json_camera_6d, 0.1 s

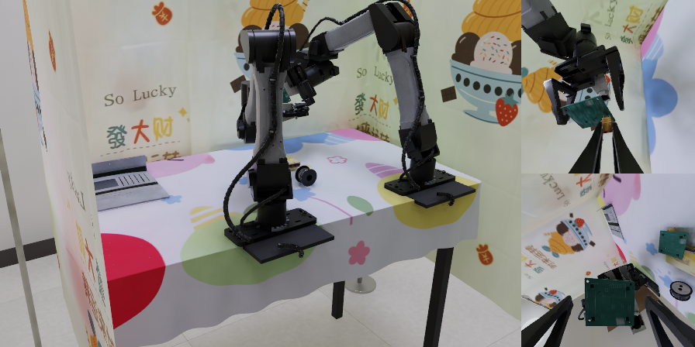R 54 -220 1441, -76 46 -46, 46 88 12, 93. L 41 -183 1423, 35 -34 87, 16 94 30, 15. Camera 523, 0 -93 -37
{"right": {"position": [0.054, -0.220, 1.441], "rotation": [-0.462, 0.126, 0.878, 0.464, 0.878, 0.118], "gripper": 0.093}, "left": {"position": [0.041, -0.183, 1.423], "rotation": [0.923, -0.037, -0.383, 0.164, 0.939, 0.302], "gripper": 0.015}}

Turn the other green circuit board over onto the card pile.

{"right": {"position": [0.055, -0.220, 1.439], "rotation": [-0.463, 0.131, 0.877, 0.458, 0.882, 0.110], "gripper": 0.093}, "left": {"position": [0.041, -0.183, 1.423], "rotation": [0.923, -0.037, -0.383, 0.164, 0.939, 0.302], "gripper": 0.000}}
